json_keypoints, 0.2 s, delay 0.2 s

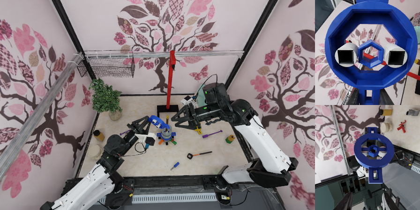R 163 -20 437, -4 90 -43, -8 -43 -90, 40. L 224 107 363, 73 -66 19, -10 -37 -93, 24. Camera -127 63 894, 65 -1 -76, -3 -100 -1
{"right": {"points": [167.3, -128.9, 488.4, 165.3, -7.7, 464.1, 160.3, -33.1, 410.5]}, "left": {"points": [137.0, 186.5, 341.0, 222.0, 99.1, 343.1, 226.3, 115.2, 383.7]}}

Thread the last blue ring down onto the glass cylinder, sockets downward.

{"right": {"points": [166.2, -128.6, 493.3, 165.4, -6.9, 471.0, 161.7, -32.2, 415.9]}, "left": {"points": [133.4, 189.0, 349.8, 219.6, 108.0, 372.0, 220.3, 116.1, 390.3]}}
